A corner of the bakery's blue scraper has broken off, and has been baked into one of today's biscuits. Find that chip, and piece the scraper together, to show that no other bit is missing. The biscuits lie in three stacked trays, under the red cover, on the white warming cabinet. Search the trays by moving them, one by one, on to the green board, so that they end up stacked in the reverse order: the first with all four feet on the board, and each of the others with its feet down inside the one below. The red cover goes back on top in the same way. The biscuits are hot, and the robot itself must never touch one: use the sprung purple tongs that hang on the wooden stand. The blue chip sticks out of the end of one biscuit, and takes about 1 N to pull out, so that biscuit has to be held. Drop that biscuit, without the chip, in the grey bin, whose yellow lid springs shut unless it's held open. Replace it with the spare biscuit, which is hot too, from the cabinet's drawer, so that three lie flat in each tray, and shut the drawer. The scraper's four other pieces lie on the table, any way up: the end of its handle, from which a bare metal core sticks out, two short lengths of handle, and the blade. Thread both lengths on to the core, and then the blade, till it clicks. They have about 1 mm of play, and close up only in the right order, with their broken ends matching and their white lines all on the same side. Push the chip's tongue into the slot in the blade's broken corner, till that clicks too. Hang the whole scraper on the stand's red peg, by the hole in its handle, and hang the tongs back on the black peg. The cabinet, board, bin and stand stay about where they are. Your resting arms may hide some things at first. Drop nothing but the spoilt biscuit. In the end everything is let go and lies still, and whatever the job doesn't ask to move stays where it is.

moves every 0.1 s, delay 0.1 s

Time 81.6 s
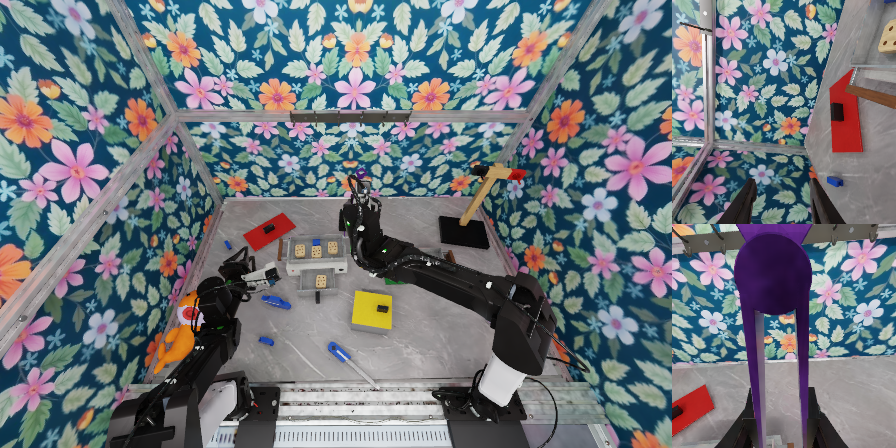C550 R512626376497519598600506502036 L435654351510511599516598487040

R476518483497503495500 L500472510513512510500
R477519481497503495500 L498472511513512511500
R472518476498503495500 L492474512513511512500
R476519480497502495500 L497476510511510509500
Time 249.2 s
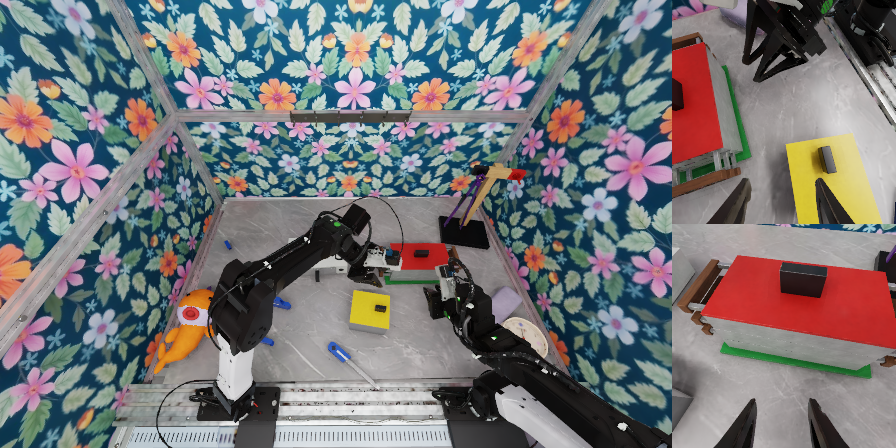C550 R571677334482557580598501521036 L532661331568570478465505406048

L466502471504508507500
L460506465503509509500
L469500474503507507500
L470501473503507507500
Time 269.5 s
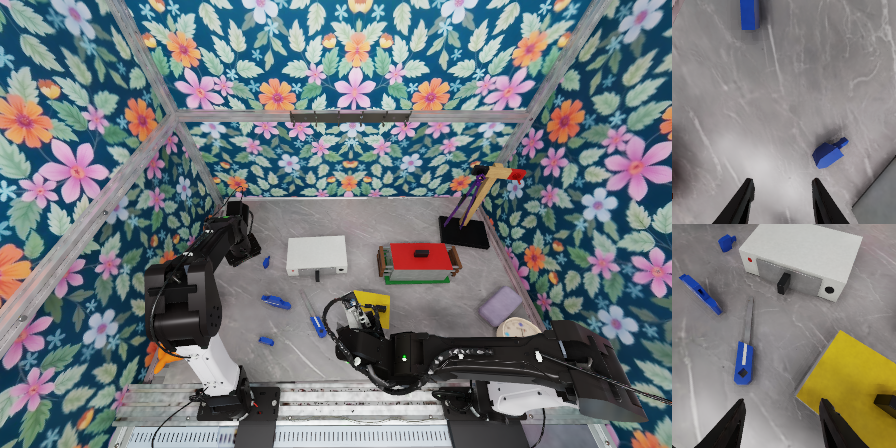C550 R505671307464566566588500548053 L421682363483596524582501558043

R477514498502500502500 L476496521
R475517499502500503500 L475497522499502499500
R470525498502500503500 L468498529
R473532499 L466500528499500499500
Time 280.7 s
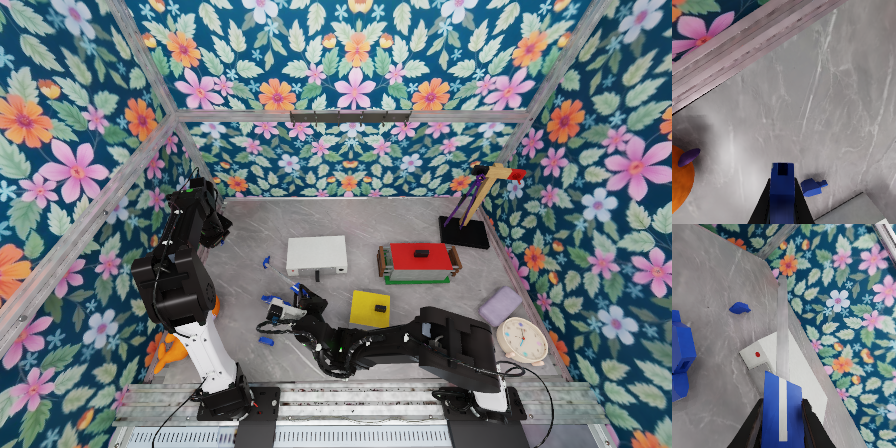C550 R471667328457521588544420541025 L404668368482597519550493586013

R487476510525490488490 L511474475505487502490
R486476509525489488490 L511475474505487502490
R486476509526489488490 L511476474505487502490
R485477508526488488490 L511478474505487502490
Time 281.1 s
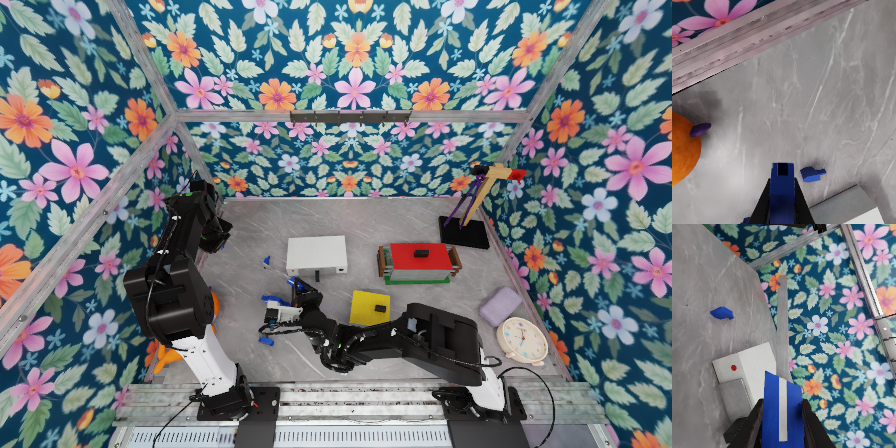C550 R468665332451509587528407525025 L407665361481596519540490591013

R484476507526488488490 L512479474505487502490
R484474507526488488490 L514481473505486502490
R483472506525488490490 L515482474506487502490
R485472503521490494490 L511484479505490502490
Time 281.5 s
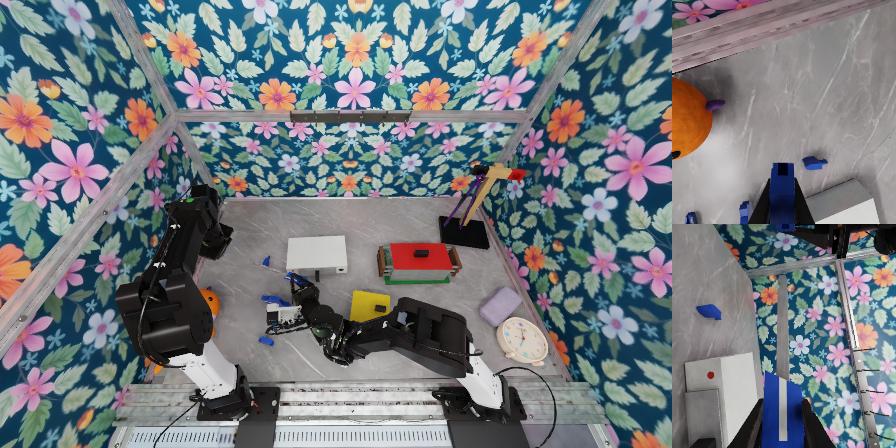C550 R466665336443500582510401507025 L411662354479596519530488595013

R487474501517492497490 L510485483505492502490
R489476499514493499490 L509486487504493503490
R490478499512494500490 L511488488503494503490
R491480500510495500490 L510487489504495503490
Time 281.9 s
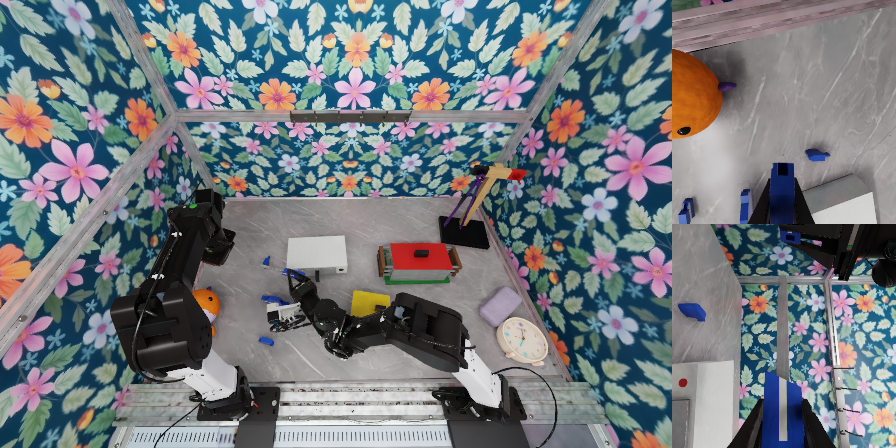C550 R464663338438494578502400494025 L414662350478596519523486596013

R492481500509496500490 L508487489503495503490
R493482501508497501490 L507487488503495503490
R494482502508497501490 L507487489503496503490
R494483501508497501490 L507488488503496503490
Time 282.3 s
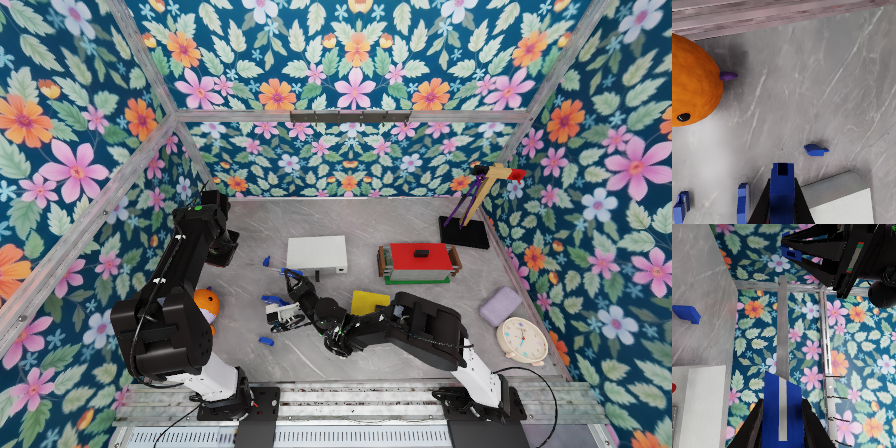C550 R462662338435492576499401489025 L417661349478596519520485597013

R495483500507497502490 L505488490503497503490
R495483500506497503490 L502488492503498503490
R495483499505498504490 L500488493503498503490
R496483500504498504490 L500488493502498503490
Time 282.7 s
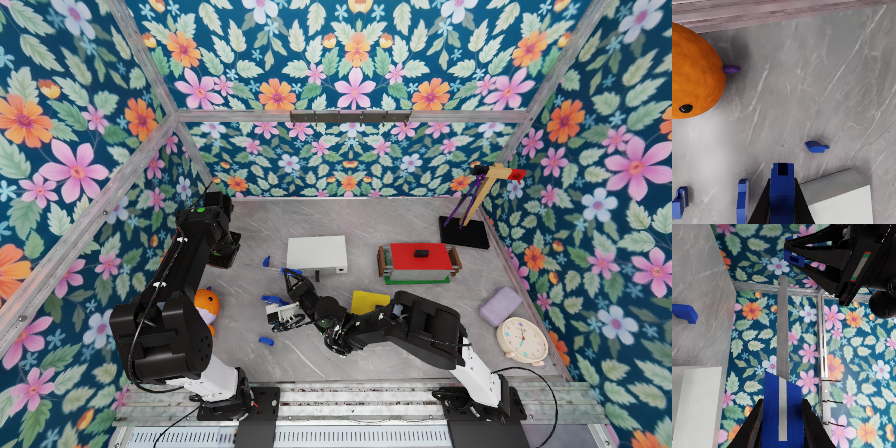C550 R462662338434491574497401486025 L419661348477595520518484597013

R496484500504499504490 L500488493502499503490
R496484500503499504490 L500488494502499503490
R497484500503499504490 L500488495503499503490
R497484499503499504490 L500488494503499503490
R497484499503499504490 L500488494503499503490
R497484500503499504490 L500488494502499503490
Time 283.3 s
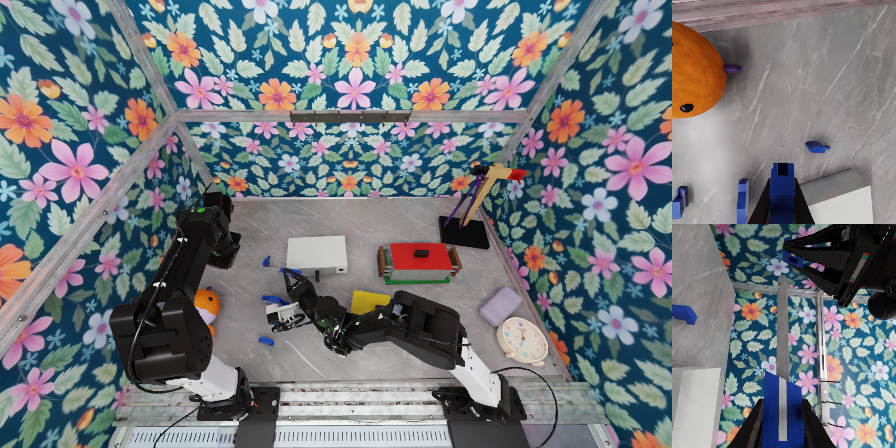C550 R461662338433491574497401485025 L419661347477595519518485597013

R497484500503499504490 L500488494502499503490
R497484500503499504490 L500488494502499503490
R497484500503499504490 L500487495503499503490
R497484500503499504490 L500487495503499503490
R497485499503499504490 L500487495503499503490
R498489499502499503490 L500488495502499503490
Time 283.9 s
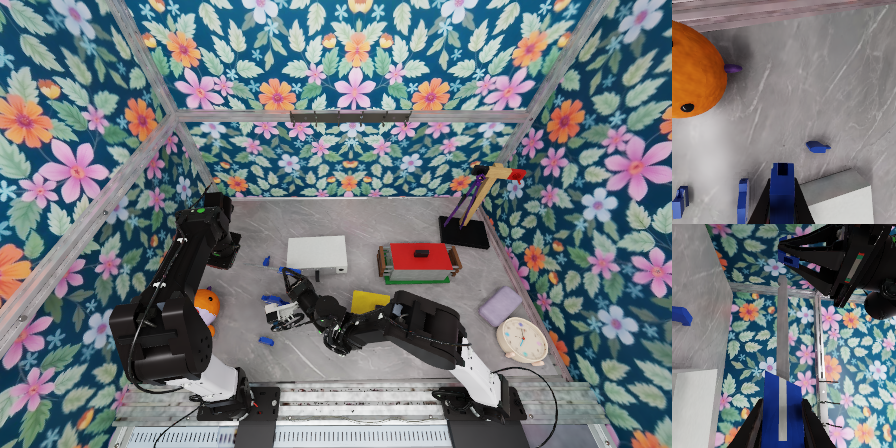C550 R461660338433489574499401484025 L419661347477595519518485597013

R500493499 L500488495502499503490
R500495499 L500489495502499503490
R500495500 L500491496
R500496500 L500491496
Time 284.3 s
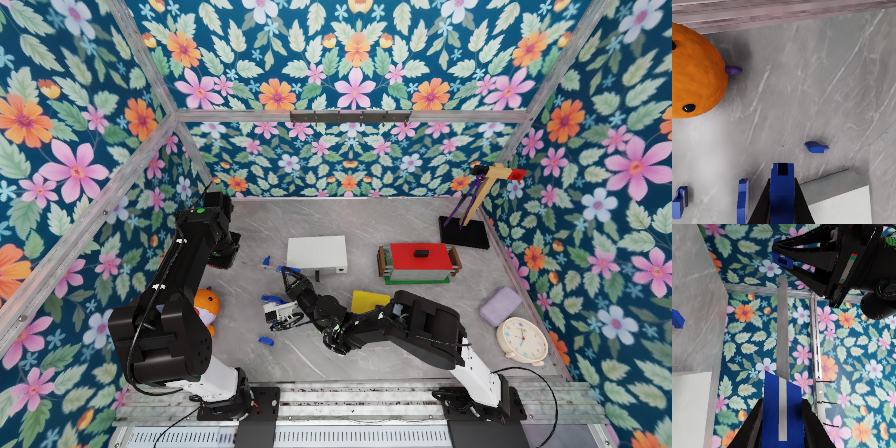C550 R461659338433488573500401484025 L419660347476595520517484597013

R500496500 L500491496
R500496500 L500491496
R500496500 L500491496
R500496500 L500491496
R500496500 L500491496
R500496500 L500492497
R500496500 L500495498
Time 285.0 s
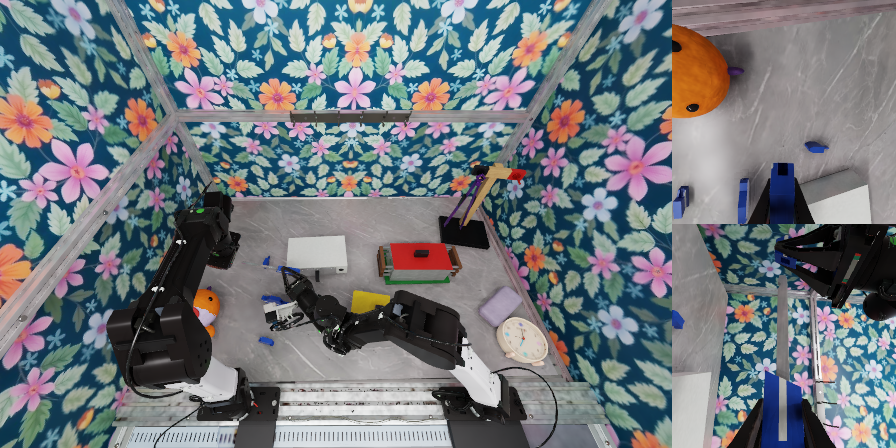C550 R461659338433488573500401483025 L419659346475595521517483597013

R500497500 L500498499
R501497500
R501497500
R501497500 L504500500500500499508
R501498500 L508502499500500498500
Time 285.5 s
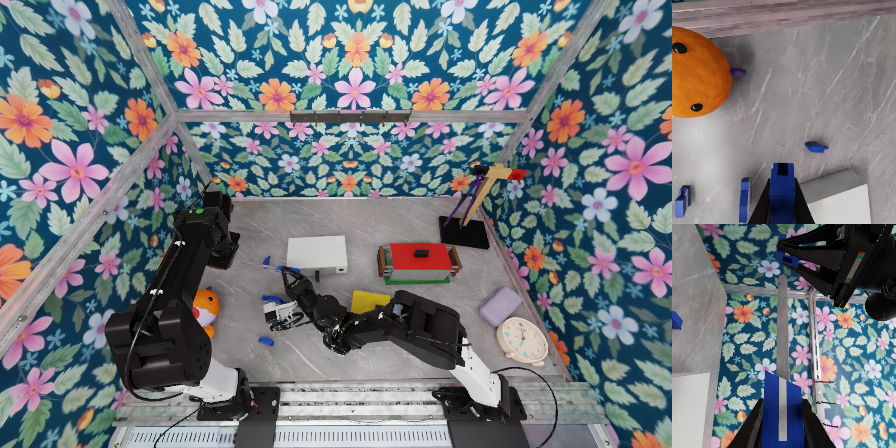C550 R460659338433487573501401483025 L419658346474594521517483597013

R501498500 L510503499
R501498500 L510503499499500497500
R501498500 L509504498499500497500
R501498500 L509505497498500496500
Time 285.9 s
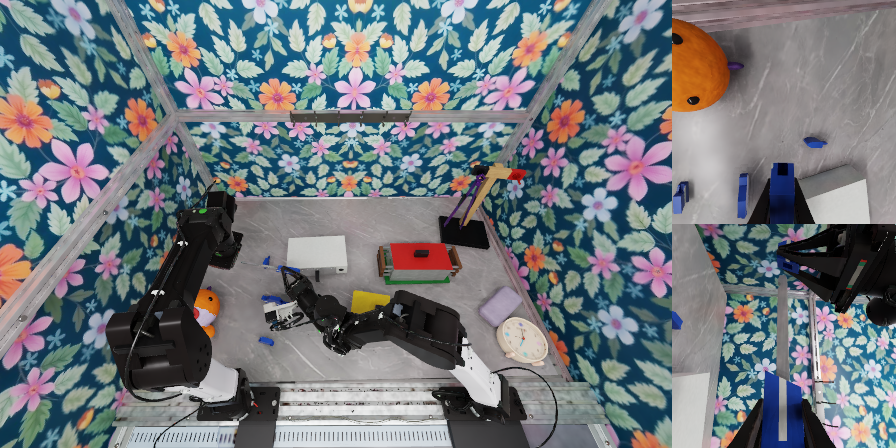C550 R460658338433487573501401483025 L421658346475594521517483597013

R501498500 L510506498498500496500
R500498500 L510506498498500496500
L508506498499500496500
R500498500 L506506499499500496500
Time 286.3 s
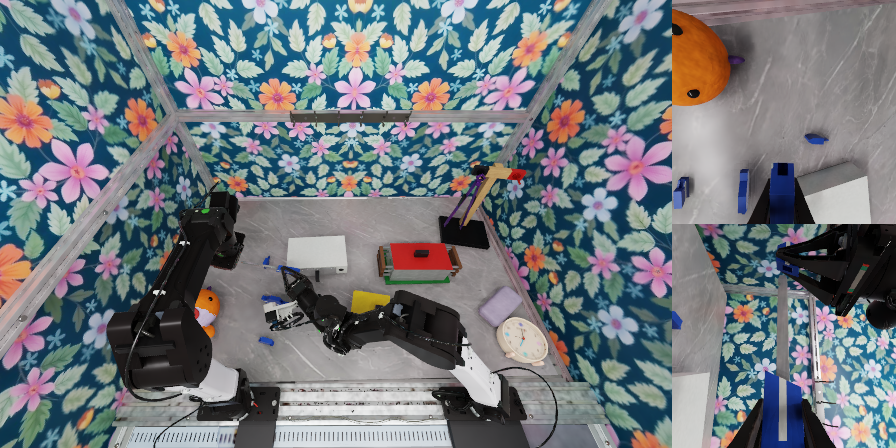C550 R461658338433487573501401483025 L422659346476595521517483597013

L505506499499500497500
L505505499499500497500
L504505499
L504505499
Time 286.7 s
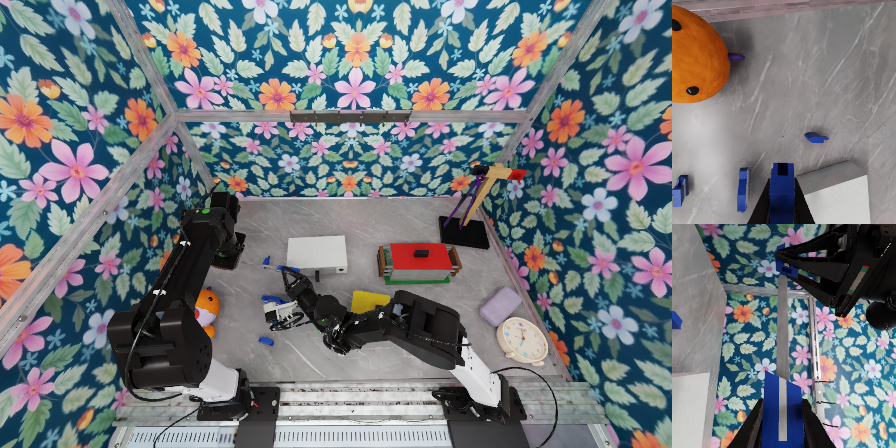C550 R461658338433487573501401483025 L423659346476595520516483597013

L504505499
L504505499
L504505499
L503504499
L502503500
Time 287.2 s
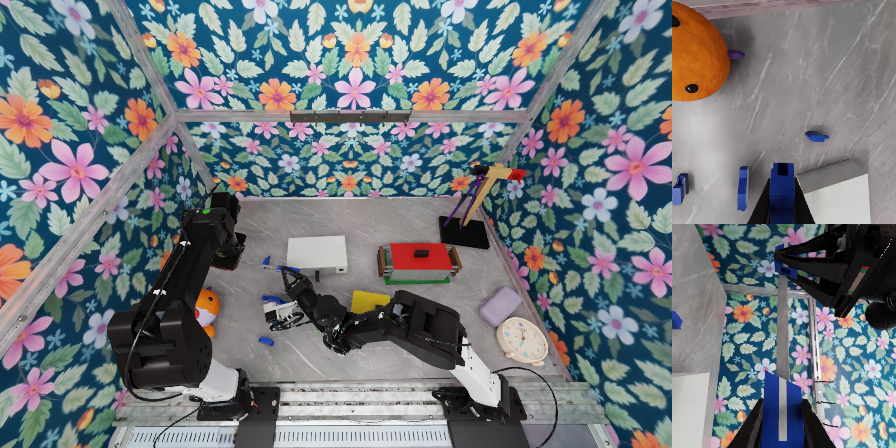C550 R461658338433487573501401483025 L423659345478595520516483597013

L501502500
L501502500
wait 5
L501501501
L503501501
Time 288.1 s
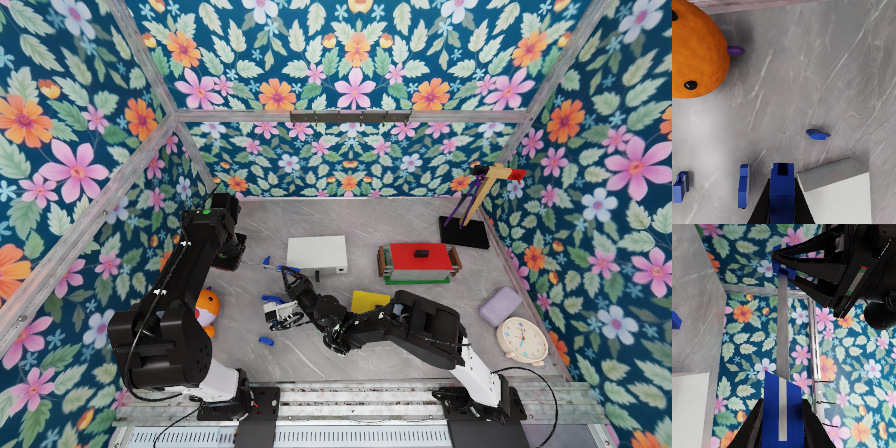C550 R461658338433487573501401483025 L424660345479596520516483597013

L505501500
L506502500
L506502499
L506501499
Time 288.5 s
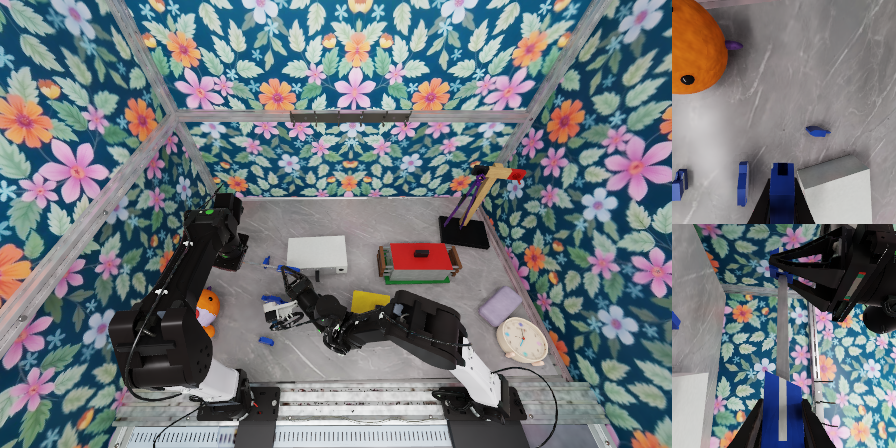C550 R461658338433487573501401483025 L426660345479596520517483597013

L506500499
L504500499
hold
hold
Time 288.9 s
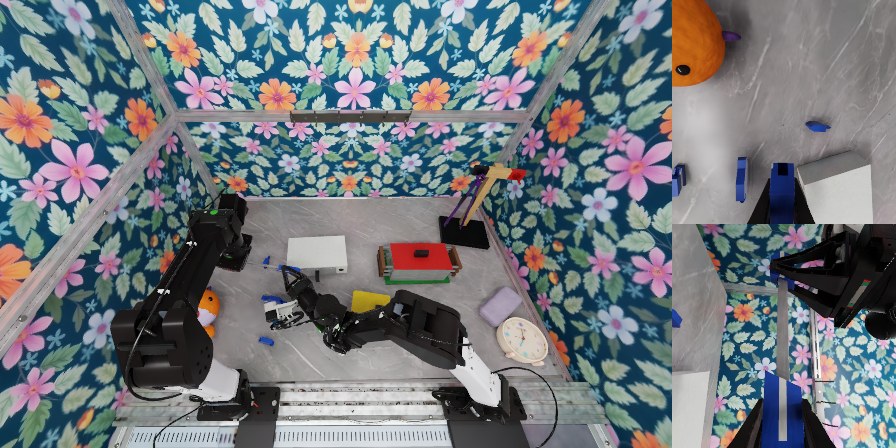C550 R461658338433488573500401483025 L428661345480596520517483597013

L498499499
L498499499
L498499499
L498499499
L498499499
L498499499
L498499499
L498499499
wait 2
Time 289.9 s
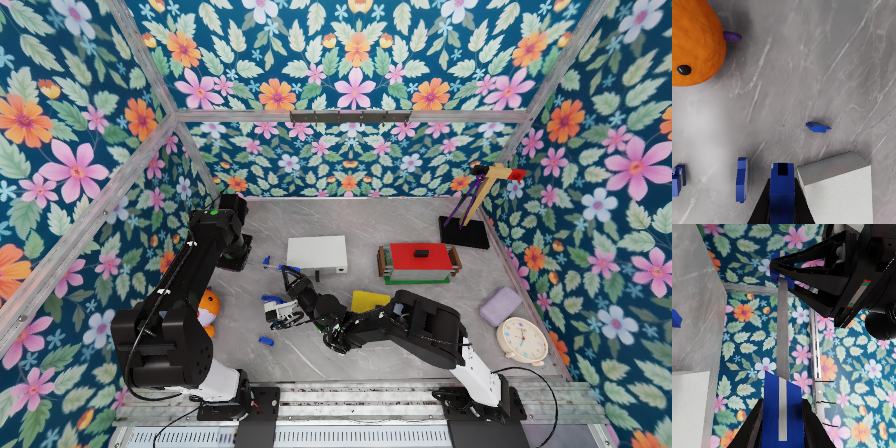C550 R461658338433488573500401483025 L428661345479596520516484597013

hold
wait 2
L505500499499500498500
L509501498499501497500
L514501497499501496500
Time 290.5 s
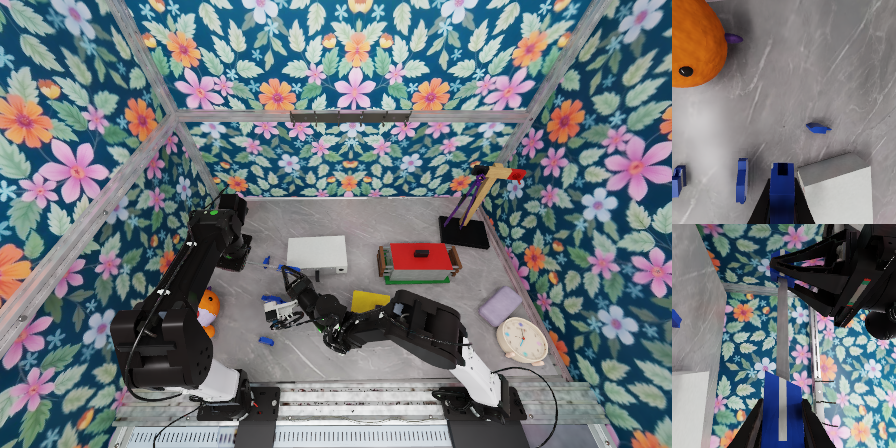C550 R461658338433487573500401483025 L428660345479596520516483597013

L519501497499501495500
L522501496499501495500
L524502496499500496500
L524502496499500496500
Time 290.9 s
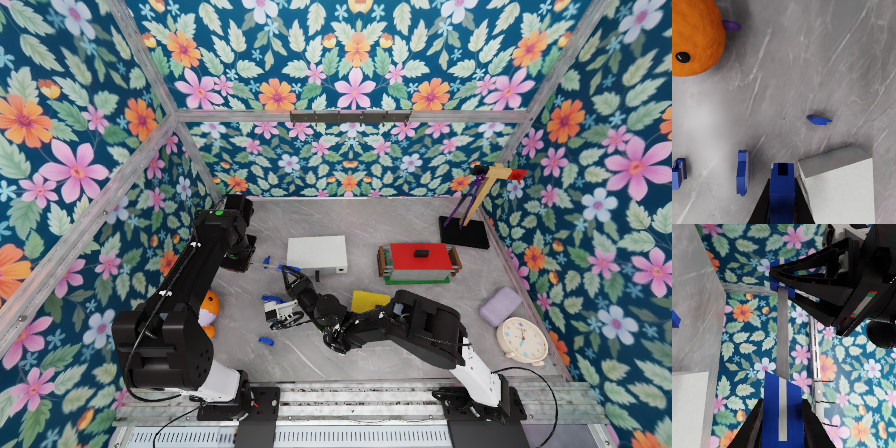C550 R461658338433487573501401483025 L432660344480596520517484597013

L521502496499499497500
L517502496500499497500
L512502497
L510502497
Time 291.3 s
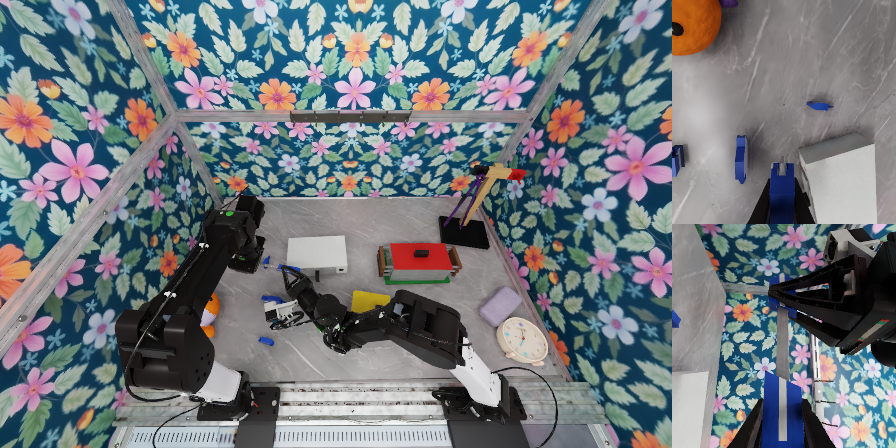C550 R461658338433487573501401483025 L438660343481596520517484597013

L510502498
L512502498
L512502498
L510502498
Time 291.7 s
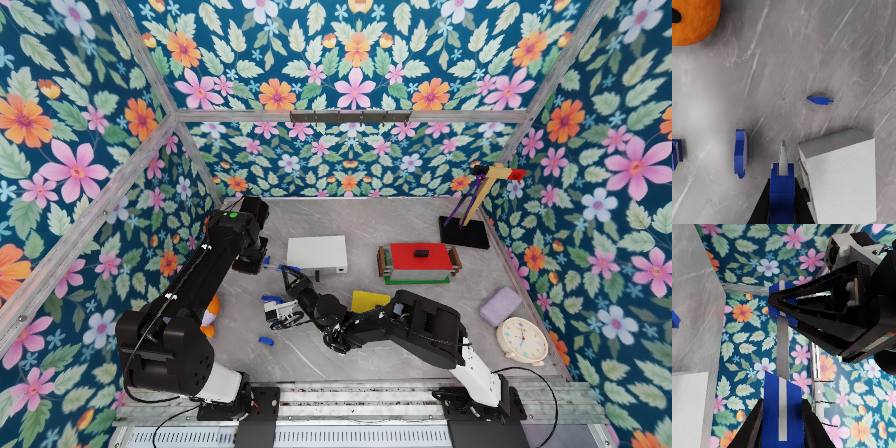C550 R461658338433487573501401483025 L440660343482596520517483597013

L507502498
L505502499
L503502499
L503502499
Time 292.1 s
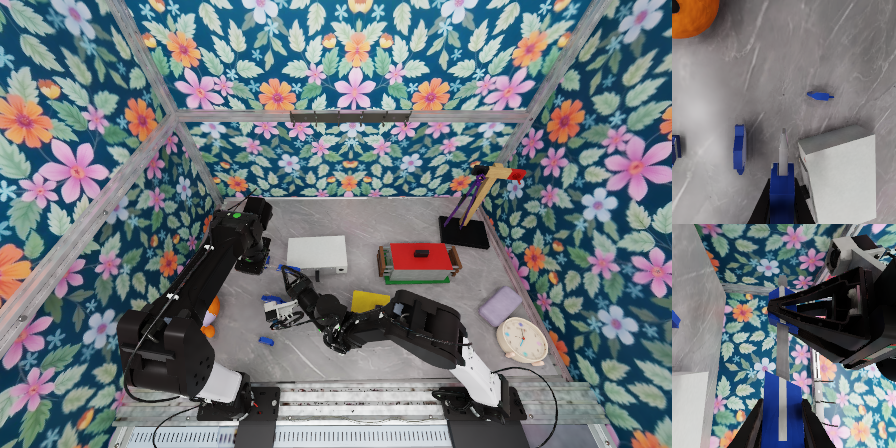C550 R461658338433487573501401483025 L442660343482596520517483597013

L503502499
L503502499
L503502499
L503502499
L503502499
L502502499
L502502499
L502502499
L502501499
L502501499
L501501500
L501502500
L501501499
L501501500
L501501499
L501502499
L501502500
L501501500
L501501500
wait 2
L501501500499500499525
L501501500499500499525
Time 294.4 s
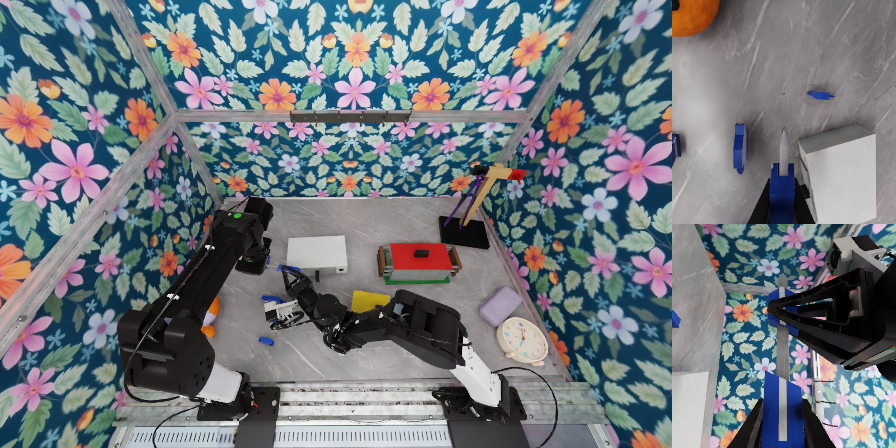C550 R461658338433487573501401483025 L442660342482596520516483597018

L501501500499500499515
hold
hold
L500501502
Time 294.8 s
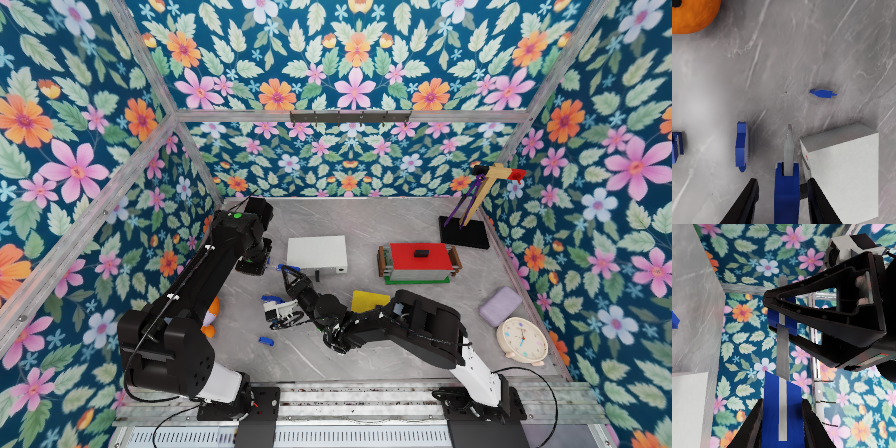C550 R461658338433487573501401483026 L442661342483597519516484597037

L494490501
L487479500
L483470500
L479465500
R512498497493500503490 L480471495
